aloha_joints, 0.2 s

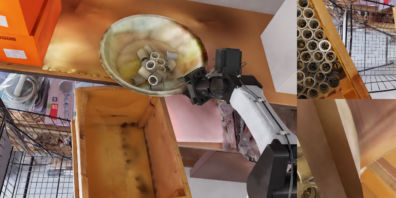R joints -1 107 88 -36 -24 62, 479 -255 55, 53 40 -75, -63 -40 -66, 47. L joints 12 78 97 -85 7 12, 275 347 191, 43 -3 -90, -4 -100 2, 92. Camera 5 15 720, 53 -19 -83, -10 -98 16
[0.204, 1.361, 1.699, -1.480, 0.119, 0.213, 1.00, -0.026, 1.870, 1.535, -0.633, -0.422, 1.090, 0.51]

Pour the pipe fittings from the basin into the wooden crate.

[0.204, 1.361, 1.699, -1.480, 0.119, 0.213, 1.00, -0.015, 1.886, 1.541, -0.623, -0.385, 1.098, 0.50]
